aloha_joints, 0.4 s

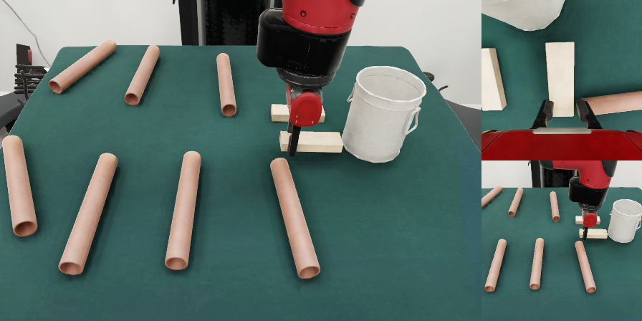R joints -6 -23 1 86 -11 27 16, 621 92 43, 0 0 -100, 100 -2 0, 30. Camera 1063 0 404, -73 3 -68, 0 100 3
[-0.107, -0.403, 0.025, 1.508, -0.194, 0.474, 0.271, 0.71]

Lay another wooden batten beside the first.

[-0.108, -0.394, 0.022, 1.513, -0.204, 0.464, 0.276, 0.43]
